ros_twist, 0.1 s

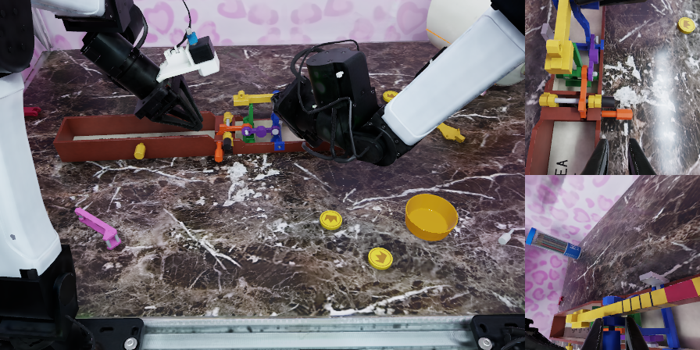R 376 21 100, 81 47 -36, 0 -61 -79, 17. L 340 164 94, -6 -66 -75, -99 -5 12, 19. Camera -219 45 540, 70 1 -72, 0 -100 -2

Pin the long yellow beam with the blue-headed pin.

right_twist: {linear: {x: 0.000, y: 0.000, z: 0.000}, angular: {x: 0.00, y: 0.00, z: 0.00}}
right_gripper: {position: 0.011}
left_twist: {linear: {x: -0.013, y: 0.021, z: -0.043}, angular: {x: -0.17, y: 0.03, z: 0.02}}
left_gripper: {position: 0.017}
